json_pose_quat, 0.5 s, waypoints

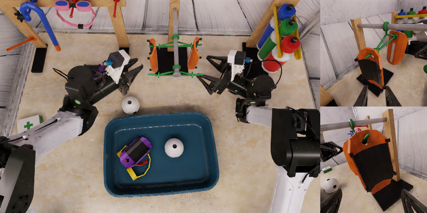R 527 -150 115, 46 88 10, 87 -43 -25, 93. L 497 75 175, 66 -74 -11, -75 -65 -10, 28. Camera 154 -4 754, 34 1 -94, 2 -100 0
{"right": {"position": [0.527, -0.150, 0.115], "rotation": [0.462, -0.614, -0.272, -0.580], "gripper": 0.093}, "left": {"position": [0.497, 0.075, 0.175], "rotation": [0.243, 0.662, -0.340, 0.622], "gripper": 0.028}}

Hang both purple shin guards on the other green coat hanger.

{"right": {"position": [0.472, -0.174, 0.136], "rotation": [0.444, -0.619, -0.305, -0.572]}, "left": {"position": [0.482, 0.107, 0.190], "rotation": [0.200, 0.679, -0.353, 0.612], "gripper": 0.029}}
